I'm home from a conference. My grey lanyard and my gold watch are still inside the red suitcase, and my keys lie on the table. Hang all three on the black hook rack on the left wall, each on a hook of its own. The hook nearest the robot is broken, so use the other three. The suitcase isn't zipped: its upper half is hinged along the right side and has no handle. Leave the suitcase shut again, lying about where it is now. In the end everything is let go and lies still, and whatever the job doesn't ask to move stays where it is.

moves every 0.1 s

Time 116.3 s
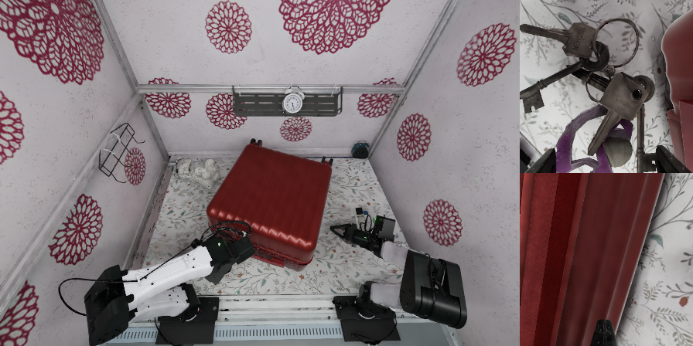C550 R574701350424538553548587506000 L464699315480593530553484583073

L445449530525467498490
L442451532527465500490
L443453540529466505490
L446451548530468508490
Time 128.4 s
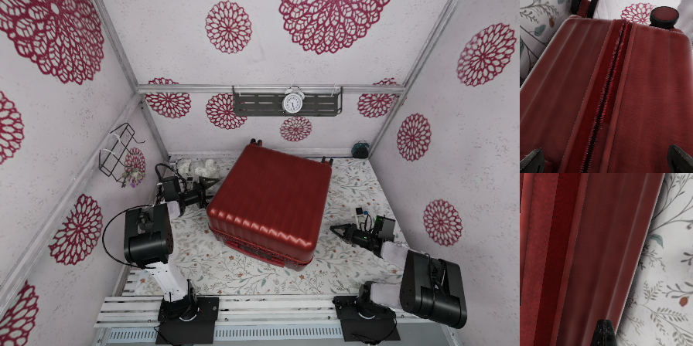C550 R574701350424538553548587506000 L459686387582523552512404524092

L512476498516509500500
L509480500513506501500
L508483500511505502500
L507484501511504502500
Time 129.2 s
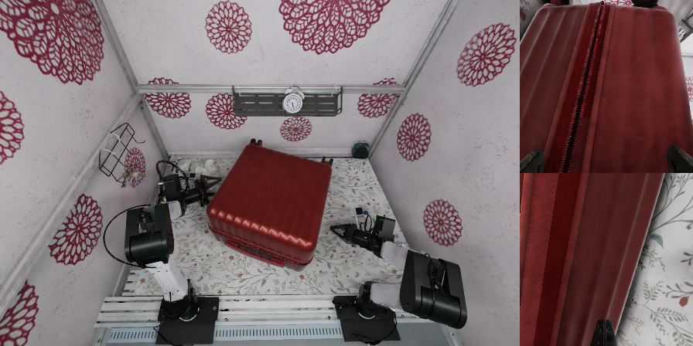C550 R574701350424538553548587506000 L461682386586517549512402513092

L500492501503500501500
L500493501
L500494501
L500497501
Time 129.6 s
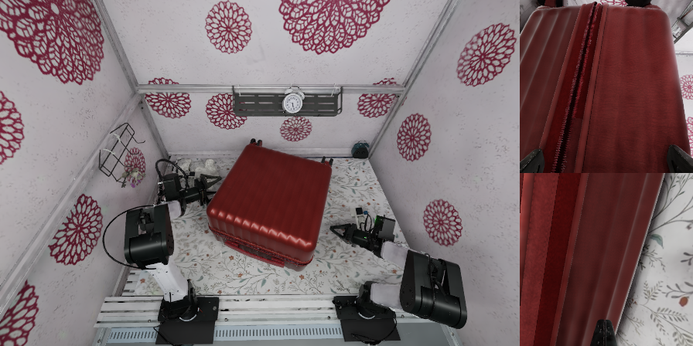C550 R574701350424538553548587506000 L462680386586516549513401510092

hold
hold
hold
R495500503 L506501498498502499500
R489501506499500499500 L512501495497504498500
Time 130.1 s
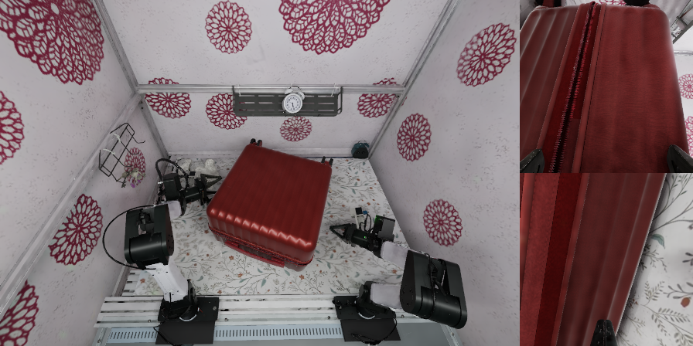C550 R574701350424538553548587507000 L462680386586516549513401510092

R484501508 L516501493496506498500
R484501510 L516501491496507497500
R485500511500504500500 L515501491495507497500
R485498512501504501500 L517501489495508497500
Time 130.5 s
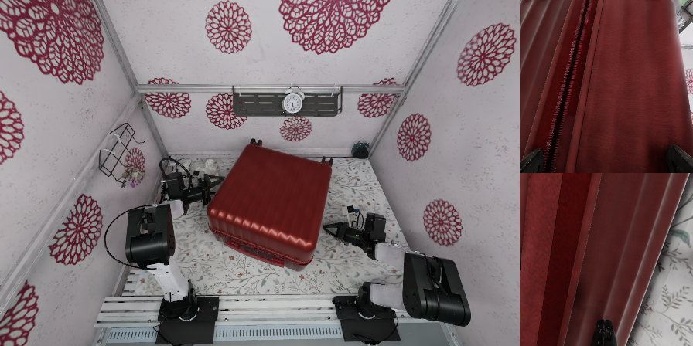C550 R567701351423539550549587507000 L465680385588517545513401510092

R488496511502503501500 L520501487495510496500
R492494510502502501500 L524501485494511495500
R496495508502501501500 L523497486496511495500
R498497505 L523492486497511495500
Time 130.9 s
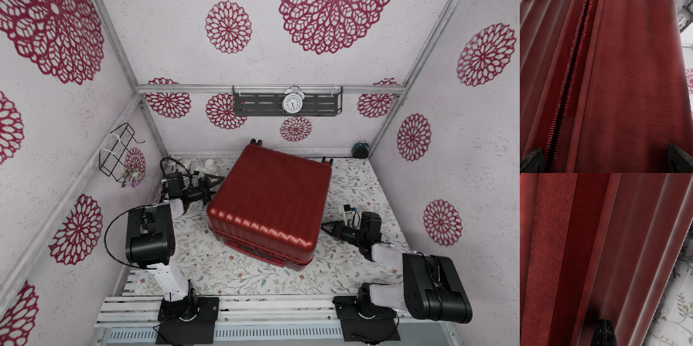C550 R563700352422538550547588508000 L465680386588517545514402511092

R498497505 L523488486498511495500
R498497505 L523483486500512495500
R498497505503500500500 L523480486501512495500
R498497505503499500500 L522476485502512495500
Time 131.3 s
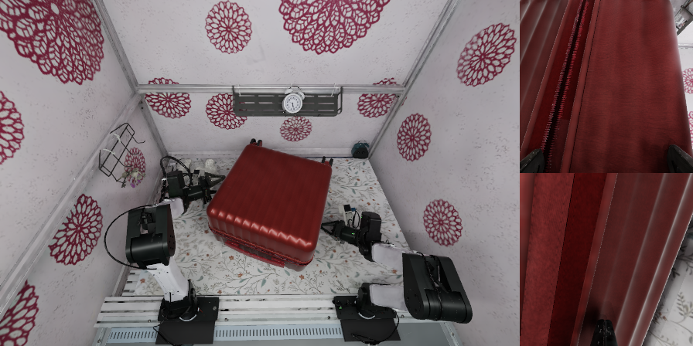C550 R563700352422538551547588506000 L466679386588517545515402510092

R498497504504499500500 L522474484502513495500
R498497504504499500500 L522471484503513495500
R498497504503499500500 L522467484505513495500
R498496504503499500500 L522463484507514495500
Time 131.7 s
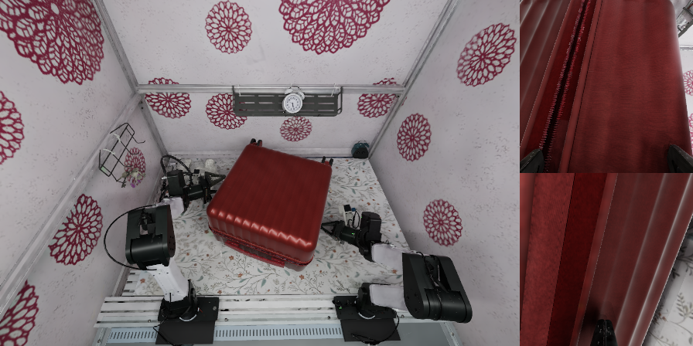C550 R563700352422538551547588507000 L466678386587519545515402511092

R498497504503499500500 L522463483508514494500
R498497504503499500500 L522464483508514494500
R498497504503499500500 L522465483508514494500
R498496504503499500500 L522466483507514494500
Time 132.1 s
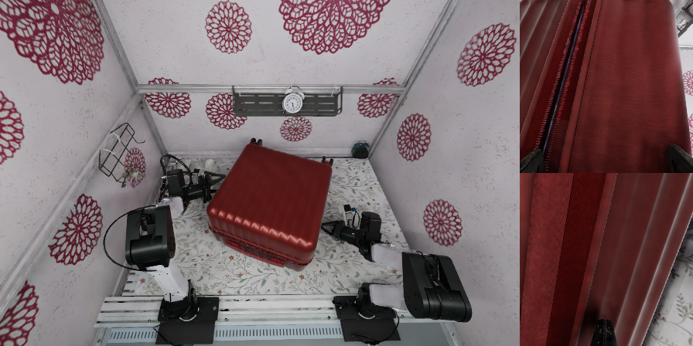C550 R563700353423538551547588507000 L466678386587519546516402511092

R498496504 L522466483507514494500
R498496504503499500500 L522467483507514494500
R498496504 L522466483507514494500
R498496504 L522467483507514494500
R498496504 L522454483513516494500
R498496504 L523441482518517494500
R498496504 L523432482518517494500
R498496504 L523426481517517494500
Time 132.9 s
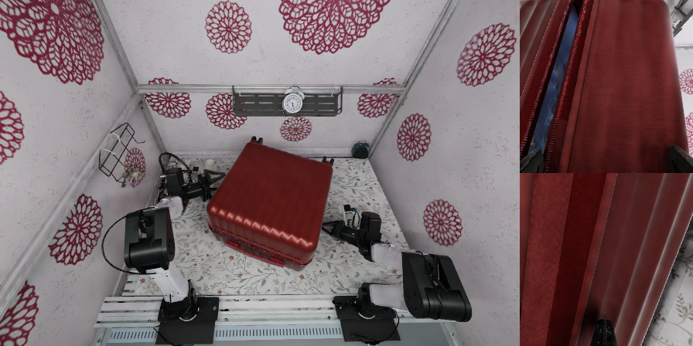C550 R563700353423538551547588507000 L466675386587518546516402509093

R498496503 L523426481515518495500
R498496503 L522430479513517495500
R498496503 L521445479510516495500
R498496503 L520459479509515495500
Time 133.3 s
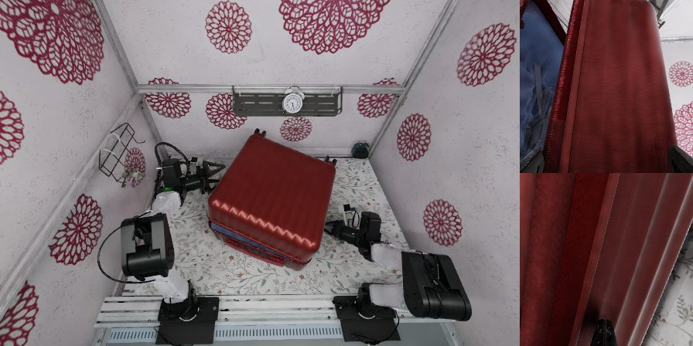C550 R563700353422537551547588508000 L467662387588515545516401502093

R498497503 L519467480508515495500
R499497503 L518470480507515495500
R499496503 L518470480507515495500
R499496502 L518470480507515495500
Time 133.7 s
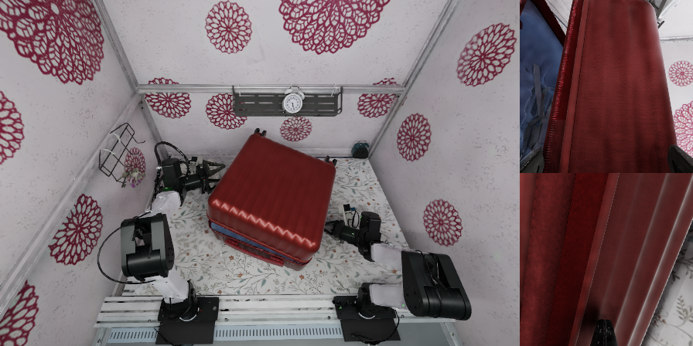C550 R563700353422537551547588508000 L467661387588515545516401501093

R498496502 L518470480507515495500
R498496502 L518471480507515495500
R499496502 L518472480507514495500
R499496502 L518473480507514495500
R498496502 L518473480507514495500
